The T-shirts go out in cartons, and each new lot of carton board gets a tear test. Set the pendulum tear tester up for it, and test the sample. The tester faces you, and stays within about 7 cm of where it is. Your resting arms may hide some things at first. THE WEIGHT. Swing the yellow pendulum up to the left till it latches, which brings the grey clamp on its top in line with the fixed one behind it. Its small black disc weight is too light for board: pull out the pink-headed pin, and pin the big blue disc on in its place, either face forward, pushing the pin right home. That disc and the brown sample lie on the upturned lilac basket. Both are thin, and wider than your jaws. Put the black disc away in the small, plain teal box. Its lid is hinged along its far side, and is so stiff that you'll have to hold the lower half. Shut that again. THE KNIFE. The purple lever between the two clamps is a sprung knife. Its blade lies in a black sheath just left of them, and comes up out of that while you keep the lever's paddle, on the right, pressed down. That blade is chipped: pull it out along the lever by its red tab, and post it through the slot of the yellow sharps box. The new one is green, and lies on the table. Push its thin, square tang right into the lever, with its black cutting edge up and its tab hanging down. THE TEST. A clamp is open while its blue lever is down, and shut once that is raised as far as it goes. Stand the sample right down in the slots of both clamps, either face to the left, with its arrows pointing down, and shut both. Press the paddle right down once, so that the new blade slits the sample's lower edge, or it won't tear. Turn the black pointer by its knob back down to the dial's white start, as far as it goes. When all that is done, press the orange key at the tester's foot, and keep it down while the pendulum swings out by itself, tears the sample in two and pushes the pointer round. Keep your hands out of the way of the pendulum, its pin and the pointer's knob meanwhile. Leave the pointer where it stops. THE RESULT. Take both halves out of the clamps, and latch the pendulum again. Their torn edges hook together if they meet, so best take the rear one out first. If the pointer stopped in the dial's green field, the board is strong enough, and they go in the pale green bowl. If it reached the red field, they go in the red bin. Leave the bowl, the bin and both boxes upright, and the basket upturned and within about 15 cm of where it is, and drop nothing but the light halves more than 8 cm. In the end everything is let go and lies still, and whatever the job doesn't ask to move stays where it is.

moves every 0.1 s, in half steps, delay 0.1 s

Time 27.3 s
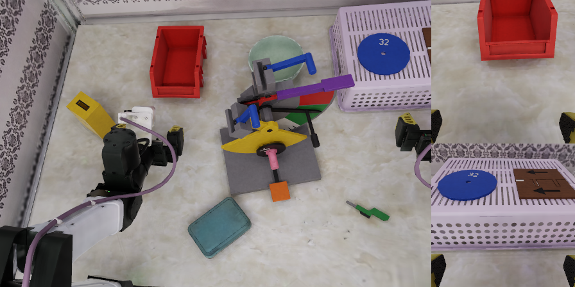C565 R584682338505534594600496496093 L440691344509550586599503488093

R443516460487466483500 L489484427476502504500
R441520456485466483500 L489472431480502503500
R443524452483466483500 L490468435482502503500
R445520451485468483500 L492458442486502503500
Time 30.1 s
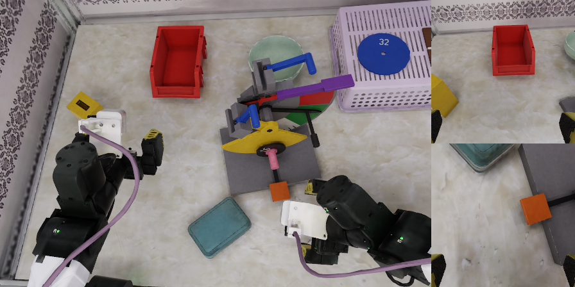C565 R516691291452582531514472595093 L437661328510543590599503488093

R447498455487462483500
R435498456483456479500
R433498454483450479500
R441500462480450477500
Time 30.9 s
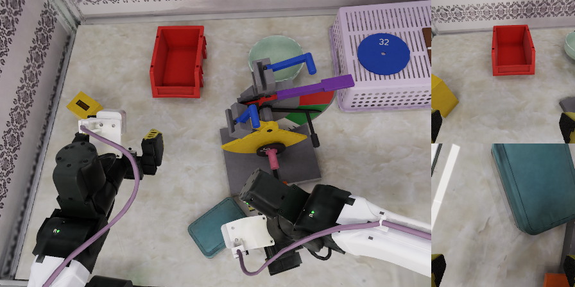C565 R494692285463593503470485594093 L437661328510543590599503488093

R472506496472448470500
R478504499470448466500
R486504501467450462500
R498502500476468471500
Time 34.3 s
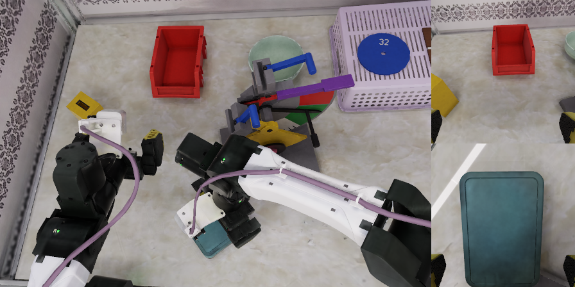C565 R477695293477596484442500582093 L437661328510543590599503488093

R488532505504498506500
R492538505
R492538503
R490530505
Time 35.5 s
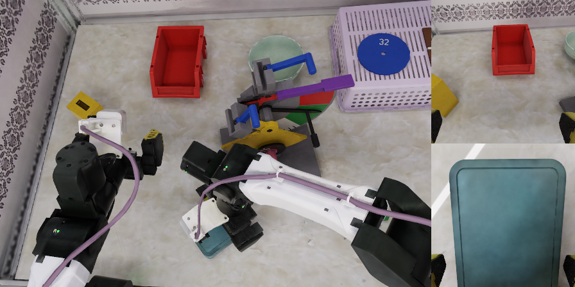C565 R478702293478596484442500582093 L437661328510543590599503488093

R496514500
R496514500
R496512500
R496508500
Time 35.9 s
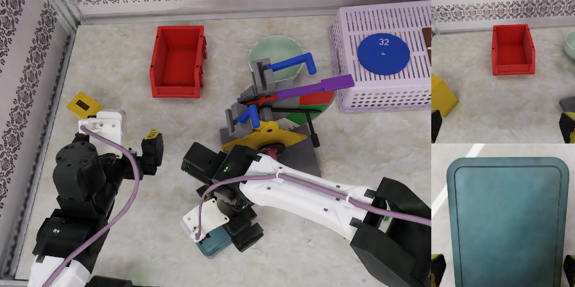C565 R478703293477596484442500582093 L437661328510543590599503488093

R496506500
hold
hold
hold
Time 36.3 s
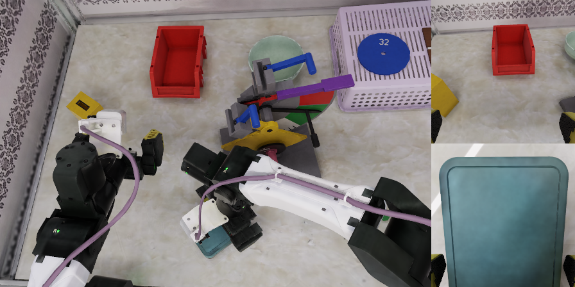C565 R477704293477596485442499582093 L437661328510543590599503488093

hold
R502500500500500498473
R502500500500500498473
R502500500500500498485
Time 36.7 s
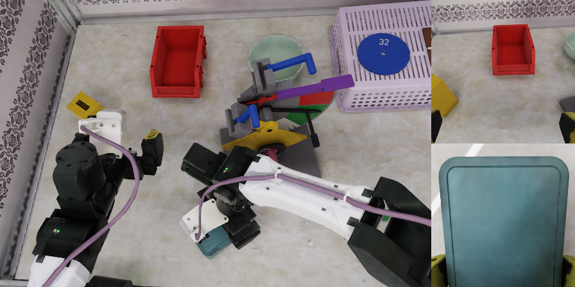C565 R477704293477596485442499582079 L437661328510543590599503488093

R502498502500500498489
R502498502500500498489
R502498500500500498489
hold
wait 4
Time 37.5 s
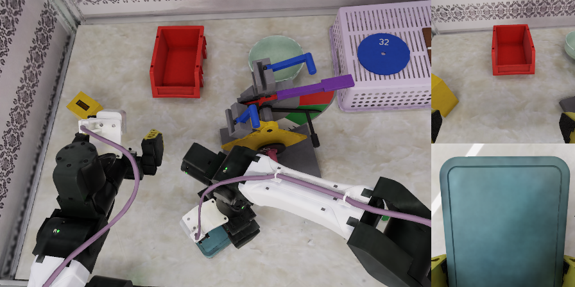C565 R477704293477596484442500582078 L437661328510543590599503488093

R511478481498504494490
R520456463493508490490
R522452463493508490490
R510432469499512510490
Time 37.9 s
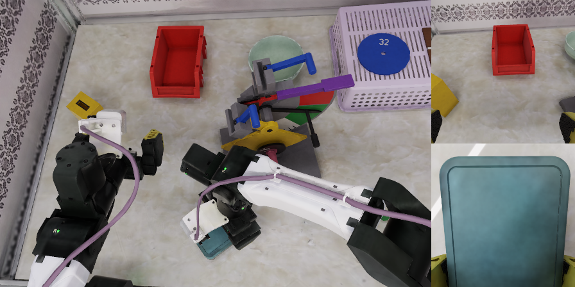C565 R478704291480596483443503582078 L437661328510543590599503488093

R497412480506516530490
R509396489511524545490
R512386499512528559490
R522392501510530561490
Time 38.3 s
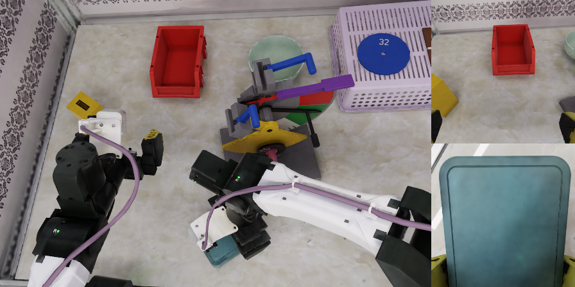C565 R484698286476596484448501585078 L437661328510543590599503488093

R528400506506532558490
R525414510506530554490
R530420506503528550490 L515506489498512502500
R538422502503526546490 L533510478496524502500
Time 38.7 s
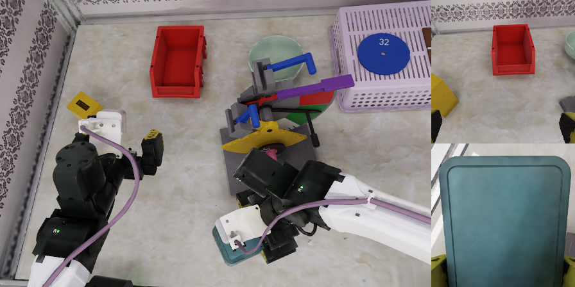C565 R494688285458590491461491592078 L437661328510543590599503488093

R538424502503522544490 L542514473496532504500
R541420507503522546490 L554514460498540504500
R543420509503522546490 L561520452500546506500
R533430508503518542490 L555522454498540504500
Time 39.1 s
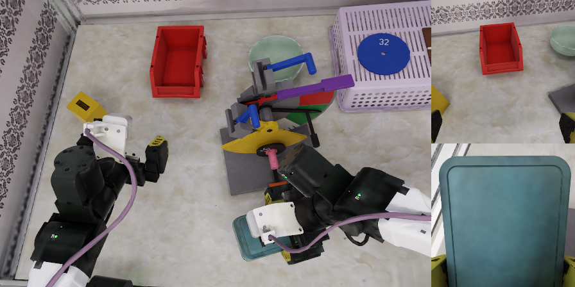C565 R505681285447585496475488596078 L441661325519543588597504476093

R527442510508514534490 L565522448500546504500
R527456512512512525490 L572522441500552506500
R517466511511508519490 L578524433502556506500
R505468508509504519490 L580522431502558506500
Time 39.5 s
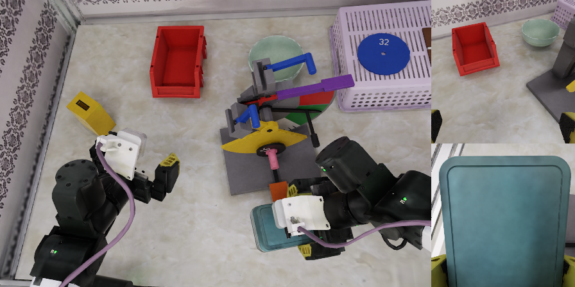C565 R512677287441580502485486598078 L449662318536542583591506458093

R492472505509500517490 L578522431502558506500
R492474503509500515490 L576522431502558506500
R492474503509500517490 L576522431504558506500
R492474503509500517490 L574520431504556506500
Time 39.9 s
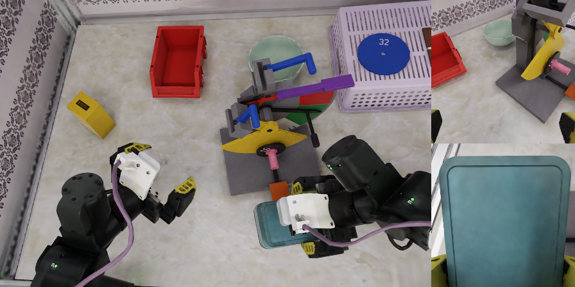C565 R513676287440580504486485598078 L460663310555540573577510437093

R490474505509500515490 L574516433506556506500
R486476507507500514490 L572514435508556503500
R488486507505500510490 L570514435510554503500
R492494505 L570512435510554503500
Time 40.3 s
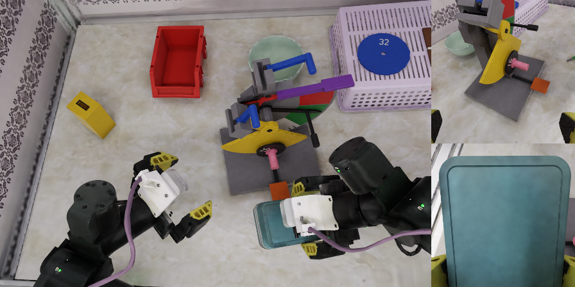C565 R513674287436576506487482597078 L470664301571539558558514420093

R498498502 L572506435512556501500
R500498502 L568502441514552501500
L553502458512540499500
L546502463510536499500
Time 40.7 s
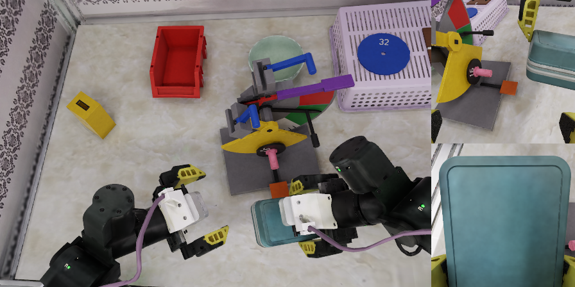C565 R512673287434575506487481597078 L480665292583540540536517408093

L540500467510532497500
L540500465510532497500
L536498466510528497500
L530496472508524497500
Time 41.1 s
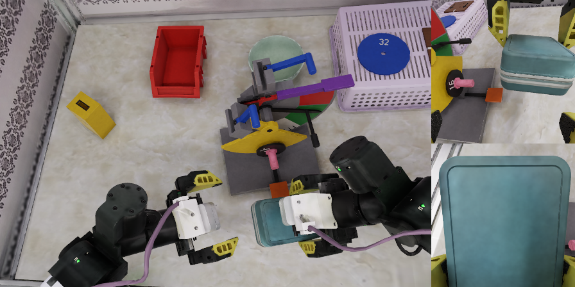C565 R512673287434575506487481597078 L485666288587540530524520405093

L525500476504520498500
L521504479502516498500
L519504479500514500500
L519506477498514500500
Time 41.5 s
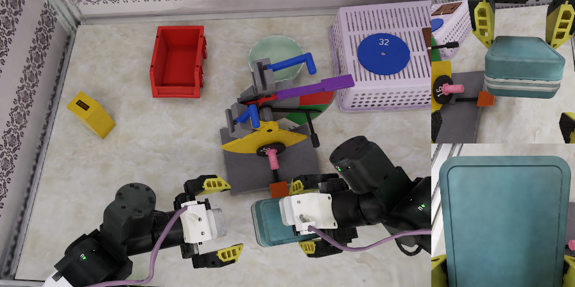C565 R512673287434575506487481597078 L487667286588541524517520404093

L517508481498512500500
L513504485498510500500
L509498489500508498500
L509496491502506496500
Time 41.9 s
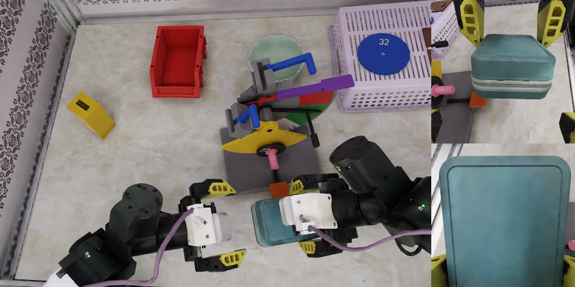C565 R512673287434575506487481597078 L488669285588543521514518403093

L509494491502506496500
L507494490502506496500
L505496492502506496500
L504496494
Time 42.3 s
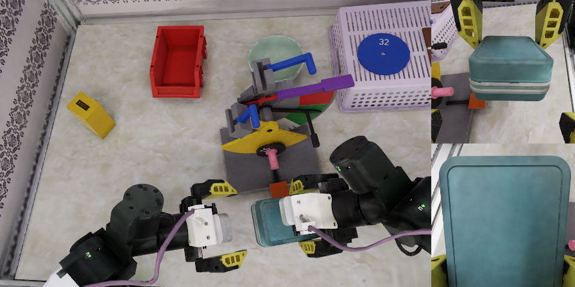C565 R512673287434575506487481597078 L489668284588542520513518403093

L504498496
L502502496
L500504498
L500506498
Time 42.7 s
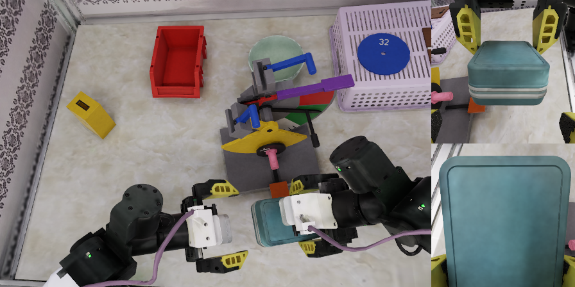C565 R512673287434575506487481597078 L490668284589541519512519403093

L500504498
hold
hold
hold
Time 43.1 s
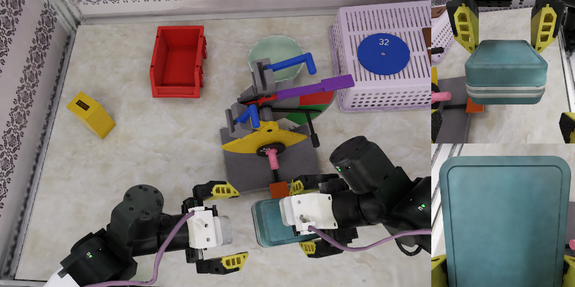C565 R512673287434575506487481597078 L490668283589541518511518402093

hold
L507496514502488498500
L516492525504478496500
L524494525504480496500
L528496524504484496500
L528502522502488496500
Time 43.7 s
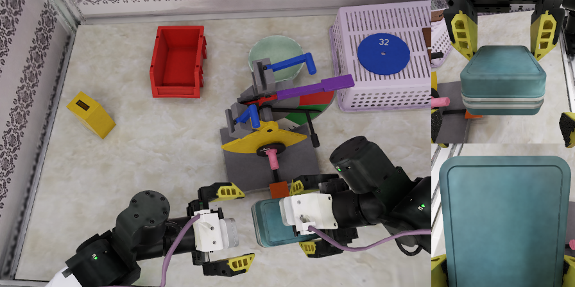C565 R512673287434575506487481597078 L493668283590539520513520403093

L527504520502492496500
L527502520504492496500
L526500522504492496500
L517496519504490496500
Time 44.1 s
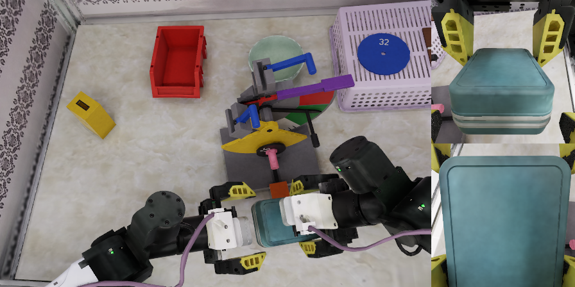C565 R512673287434575506487481597078 L498670283590540519512519403093

L511498517502490498500
L509502513500492500500
L507510510498494502500
L507514508498496504500
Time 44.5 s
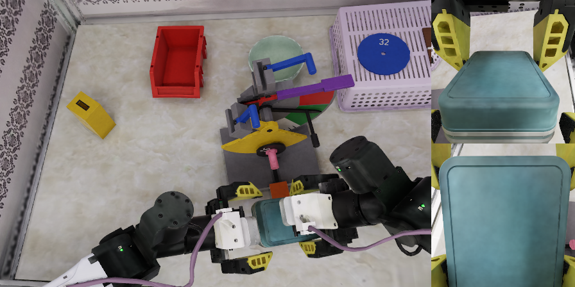C565 R512673287434575506487481597078 L500671284590540519512519403093

L507512508498496504500
L505512508498496504500
L503506510500494502500
L501500510500494500500
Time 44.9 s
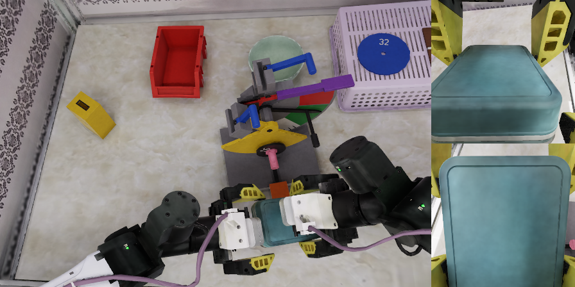C565 R512673287434575506487481597078 L501674283589542517511518402093

L501498510500494500500
L499500510500494500500
L499500510500494500500
L499500510500494500500
L499500508
